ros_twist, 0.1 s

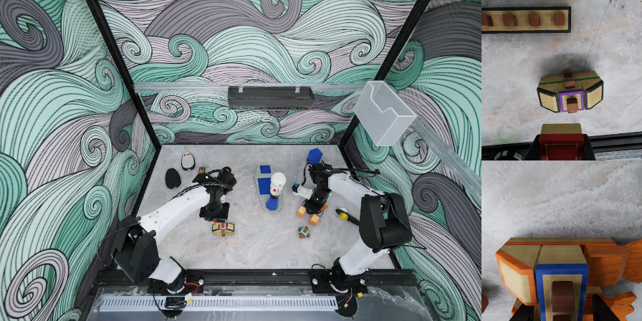R 288 -264 46, 2 0 -100, 77 -64 1, 48. L 194 152 130, 0 -1 -100, -10 -99 1, 31. Camera -138 68 869, 66 -1 -75, 0 -100 0

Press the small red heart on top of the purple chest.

right_twist: {linear: {x: 0.000, y: 0.000, z: 0.000}, angular: {x: 0.00, y: 0.00, z: 0.00}}
right_gripper: {position: 0.047}
left_twist: {linear: {x: -0.007, y: -0.025, z: -0.039}, angular: {x: 0.01, y: 0.01, z: 0.12}}
left_gripper: {position: 0.000}
